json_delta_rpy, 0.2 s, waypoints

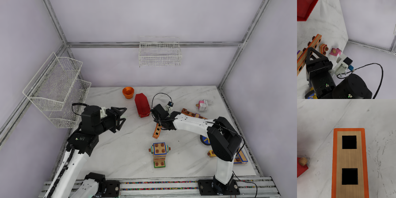R 380 -36 88, 64 0 -77, -33 -90 -28, 31. L 275 173 289, 70 -59 -40, 39 -15 91, 55. Camera -127 62 878, 65 -1 -76, -2 -100 0

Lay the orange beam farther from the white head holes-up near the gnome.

{"right": {"position": {"x": -0.4, "y": -31.5, "z": -19.4}, "rotation": {"roll": -12.9, "pitch": 2.0, "yaw": 1.8}, "grip": 0.00}, "left": {"position": {"x": -1.9, "y": 2.0, "z": -1.6}, "rotation": {"roll": 0.2, "pitch": 0.7, "yaw": 0.4}}}
